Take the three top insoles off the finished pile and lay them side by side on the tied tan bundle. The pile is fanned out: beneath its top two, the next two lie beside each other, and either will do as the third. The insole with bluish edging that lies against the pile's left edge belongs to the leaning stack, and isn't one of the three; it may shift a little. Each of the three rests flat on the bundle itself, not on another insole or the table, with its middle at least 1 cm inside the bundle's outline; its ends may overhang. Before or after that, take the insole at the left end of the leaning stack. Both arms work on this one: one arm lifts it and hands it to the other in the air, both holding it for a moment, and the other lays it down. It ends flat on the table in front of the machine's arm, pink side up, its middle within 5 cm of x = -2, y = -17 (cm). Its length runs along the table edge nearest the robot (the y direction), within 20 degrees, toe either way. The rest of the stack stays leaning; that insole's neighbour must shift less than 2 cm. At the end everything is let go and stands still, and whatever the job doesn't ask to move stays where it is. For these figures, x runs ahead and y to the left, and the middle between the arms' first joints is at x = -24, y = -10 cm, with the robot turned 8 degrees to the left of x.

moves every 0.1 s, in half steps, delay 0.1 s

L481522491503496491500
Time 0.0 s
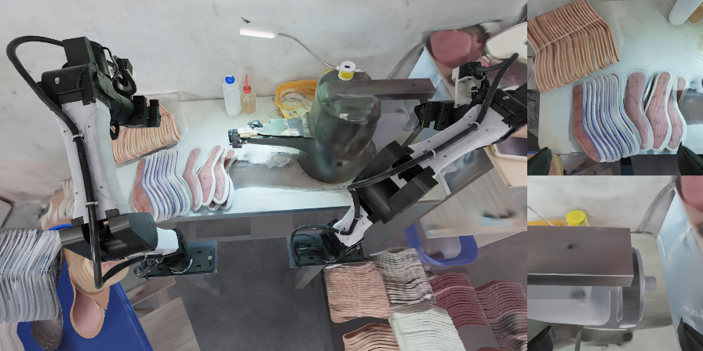C560 R612628378494557582600500508092 L421628367498586552600500503092

L464544483507492484500
L473536482507494487500
L483534481511500483495
L481538482516500480495
L474552475516500474500
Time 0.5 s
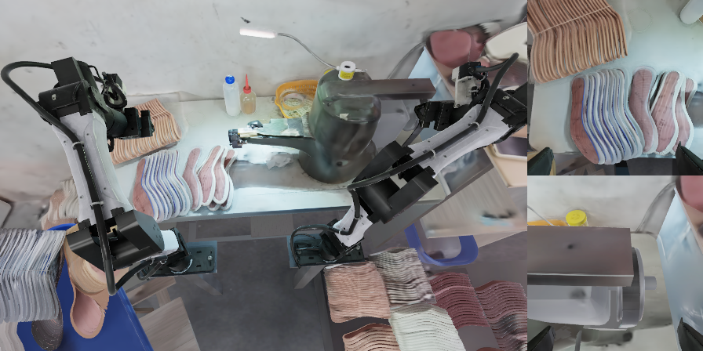C560 R612628378494557582600500508092 L414638365501585552599492511089

L478556477518502473500
L478554479521504473500
L481552482522504474500
L480550484523504475494
L478550485523504475494
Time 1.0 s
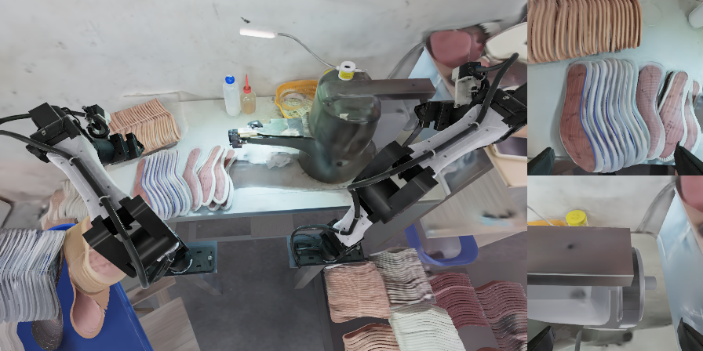C560 R612628378494557582600500508092 L405653358511581557595474519086

L477550486523504475500
L474556489522504474500
L471558489522504474500
L470556488523502475500
L469554489525500477494
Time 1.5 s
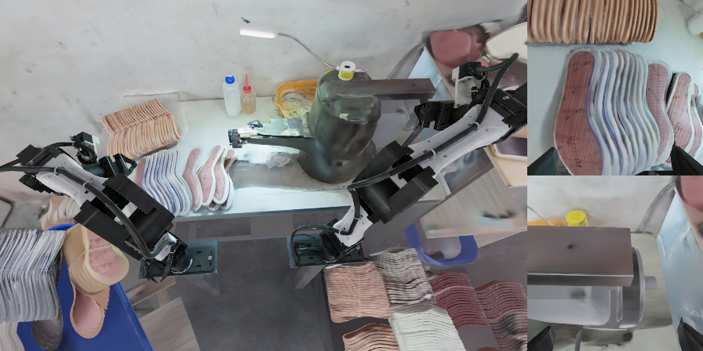C560 R612628378494557582600500508092 L397667353522574564587456521082

L467554488526500478494
L467554488526500478500
L467554491525498480500
L469548495524498484500
L473540496521498487500
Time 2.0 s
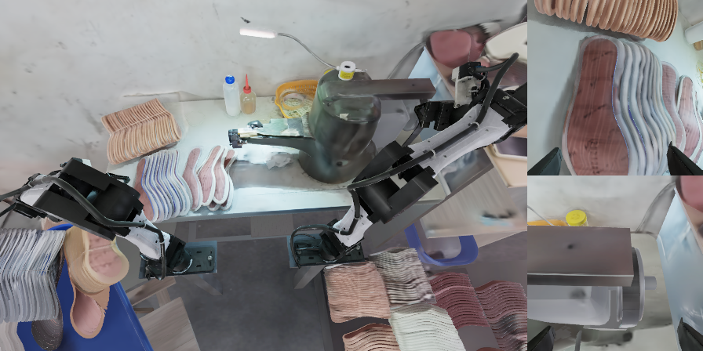C560 R612628378494557582600500508092 L389681348531564571577439521077

L477532498520498488500
L482518502517498494500
L488510513517500500500
L492504520514500502500
L498504523513500501500
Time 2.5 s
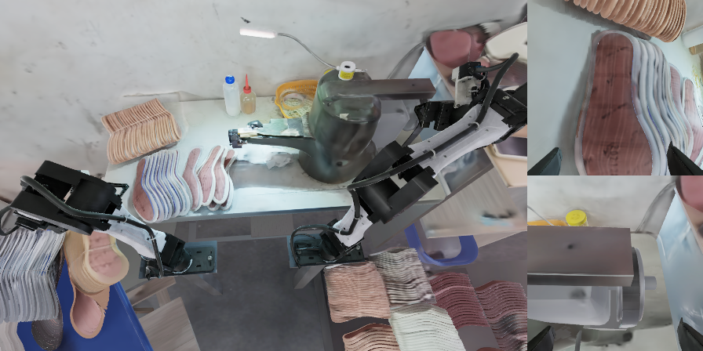C560 R612628378494557582600500508092 L386688347535558574572433518077

L505506521511500497500
L510508521510500493500
L513508521508500491500
L512508522507498493500
L510504518507498493500
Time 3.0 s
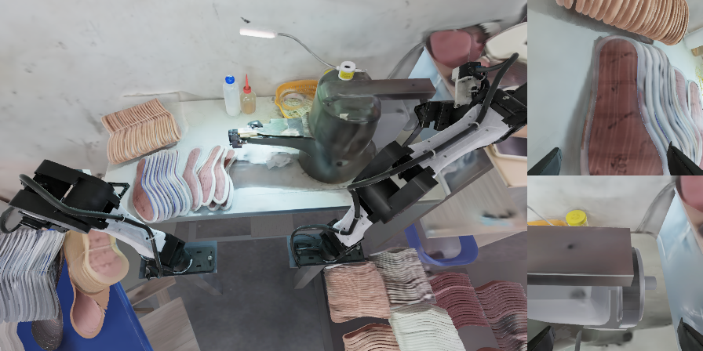C560 R612628378494557582600500508092 L386691350534556575573434516077

L509500514505498491500
L507496510505498491500
L507496510507498493500
L506496511507500493500
L506496511508500494500
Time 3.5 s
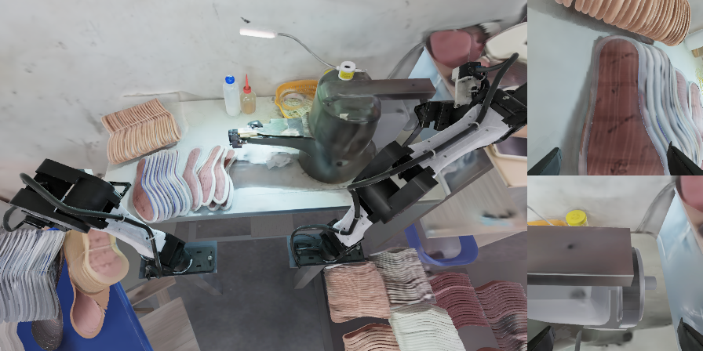C560 R612628378494557582600500508092 L386691350535556575572433517077

L504496507507500496500
L502494504
L501498501
hold
hold
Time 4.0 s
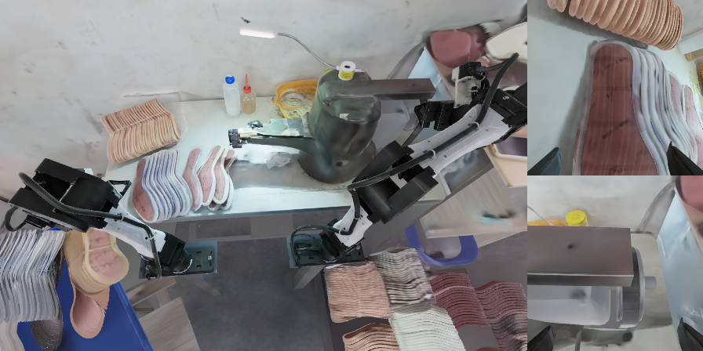C560 R612628378494557582600500508092 L387691352536553577571431515077

hold
L509518514499500499500
L515532531500498497500
L525540543500496492500
L529538545498494487500
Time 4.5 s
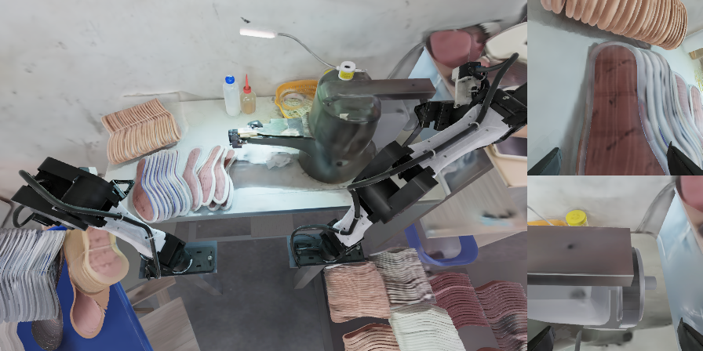C560 R612628378494557582600500508092 L388694355535553578574433512077

L525528535495494485500
L518518525495494485500
L509512520497494489500
L508510518497494492500
L506506511496494493500
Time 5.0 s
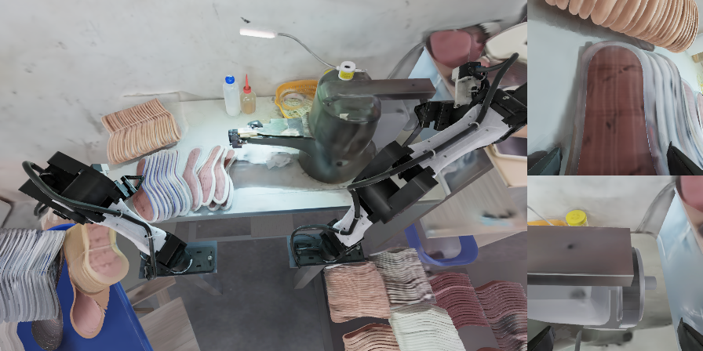C560 R612628378494557582600500508092 L392700362536551578571431512077

L506506503494496494500
L503508497494496494473
L501508499494498497473
L499506499496498499487
L499508499494498500490
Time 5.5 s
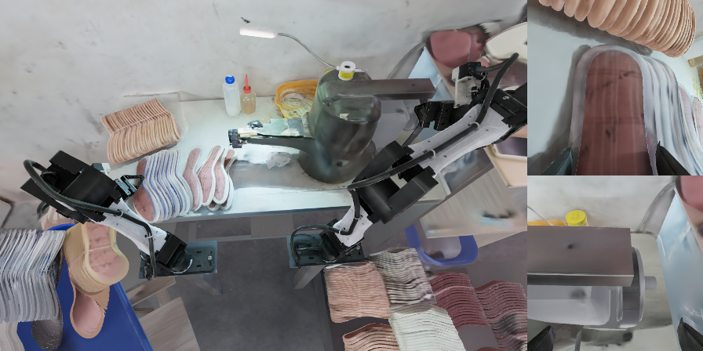C560 R612628378494557582600500508092 L392699363536549579569428513059

L499508499494498500490
L500508497494500500491
L487494490494498500490
L474482484496496502490
L468456481496496504490
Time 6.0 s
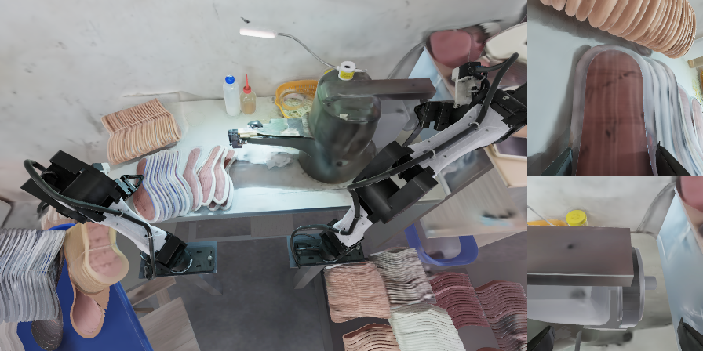C560 R612628378494557582600500508092 L393699363537550579567427515059

L466432481500498508490
L470422494505504515490
L476414508512508522490
L478432512515506522490
L479450510515504519490
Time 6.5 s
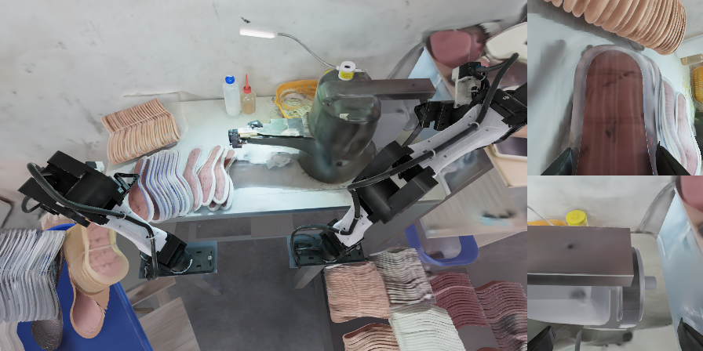C560 R612628378494557582600500508092 L392692360540553575564425519059

L480462509513502515490
L480462509512502514490
L480462509510502512490
L479462508510500512490
L483468506510500512490
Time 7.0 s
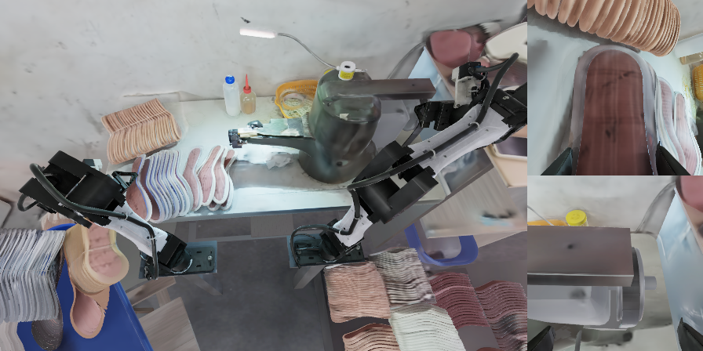C560 R612628378494557582600500508092 L391690360539553575566427517059

L492478506507500507490
L496488504
L497494503
L499496501
hold
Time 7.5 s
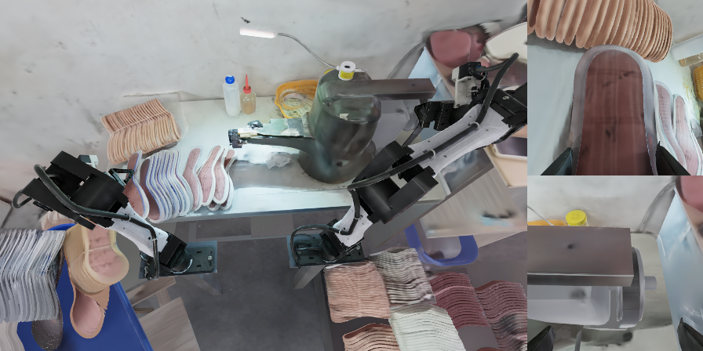C560 R612628378494557582600500508092 L390687361537552577570430514059

hold
hold
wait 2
L513474495500502500490
L527448492
L520450497503504506490
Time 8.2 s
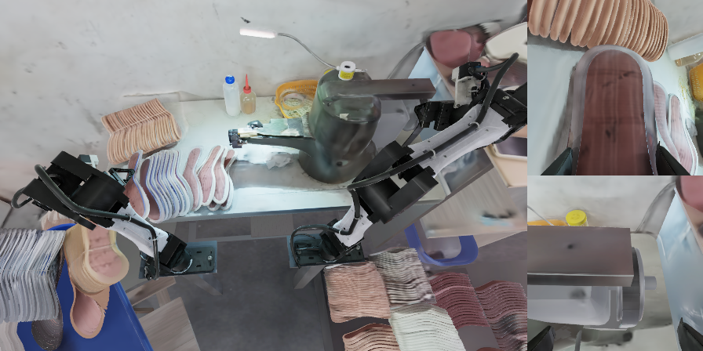C560 R612628378494557582600500508092 L392685360539552576568428514059

L534460499507514513490
L561474497507524513490
L566482494507526513490
R486492489497506506500 L582494495510532515490
R470484480493514513500 L593510492510536515490
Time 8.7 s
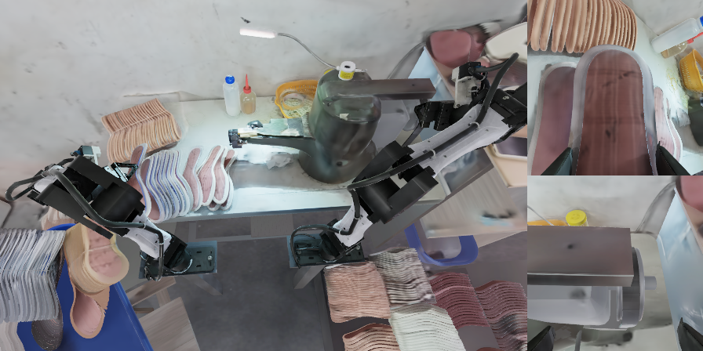C560 R611628378494558582600500508092 L399675359541551575574433504059

R470482477493514510500 L580516491507532510490
R454466467493522513500 L582514489507532513490
R438460461491528519500 L587516489509536514490
R443466468492526517500 L579514489506532511490
R438470469491526519500 L578516488506532511490
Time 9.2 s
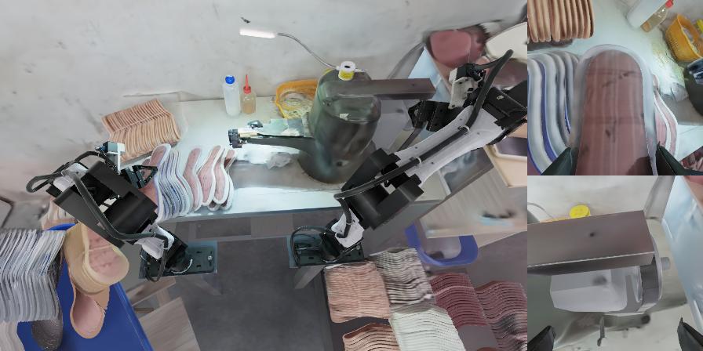C560 R604626372496562578599510497092 L414675359551551569580442483059

R431484465487530526500 L586518485506534511490
R441488469489526523500 L577518485504530510490
R438490469489528523500 L577518485505530513490
R431496465488530524500 L583520482505534513490
R440500470489526523500 L573522484502528513490
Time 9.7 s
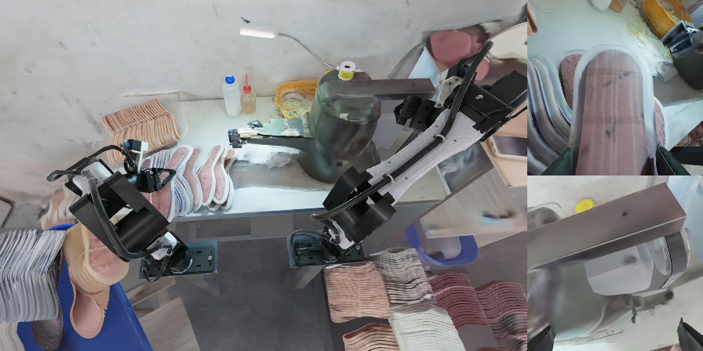C560 R592624366498568573595524481092 L429674357561551561579450463059

R438502469489530523500 L570524484503528514490
R433510466487530526500 L577526482500532514490
R443510470488528524500 L566528483496526510490
R444514469488530524500 L567528481496524513490
R440522468485532527500 L575530483498526514490
